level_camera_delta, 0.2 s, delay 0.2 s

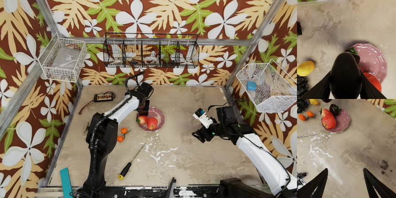R 272 716 376, -41 81 43, 73 1 68, 83. L -36 774 556, 1 91 42, 100 3 -9, 55. Camera 885, 1 78 63, 100 -1 0

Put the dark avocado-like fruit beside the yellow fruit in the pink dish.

R500500500500500500501 L572493491501519501495
